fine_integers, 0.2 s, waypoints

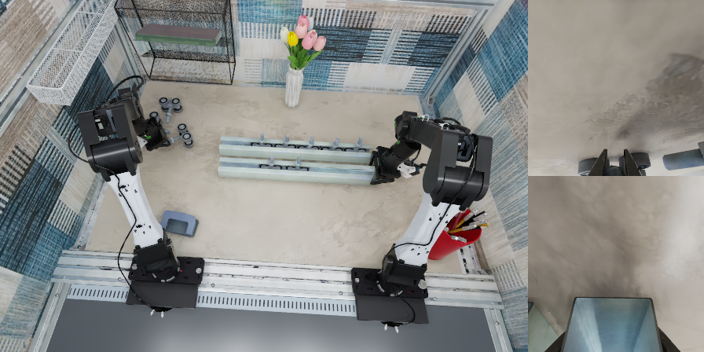R 340 -302 26, 0 26 -97, -100 0 1, 55. L 427 398 23, 28 -29 -91, 87 48 12, 12. Camera -191 41 877, 51 1 -86, 6 -100 2
33972,-30185,2621,-20800,20872,2797,5514,42655,39850,2299,14133,23406,-1450,1159

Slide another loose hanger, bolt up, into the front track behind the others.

33778,-30266,2126,-20893,20955,2814,4530,42559,39752,3507,14248,23369,-1370,0
